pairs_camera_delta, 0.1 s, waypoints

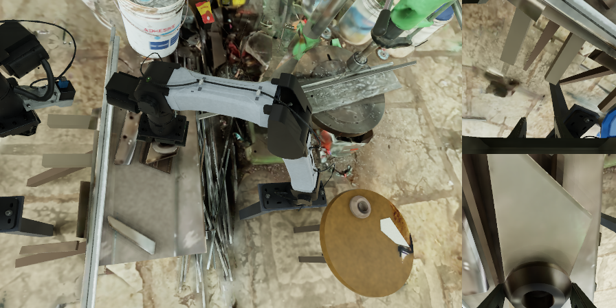R -172 -36 718, -16 36 92, 98 14 12, 67. L -427 -60 573, -26 32 91, 53 84 -15, 32. Camera 747, 25 -32 -91

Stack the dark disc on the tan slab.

R: position x=+11 y=-28 z=-8 rotation rx=+0.6 ry=-3.0 rz=+3.2 grip=-41 | L: position x=+0 y=+0 z=+0 rotation rx=-0.1 ry=+0.1 rz=-0.2 grip=-1
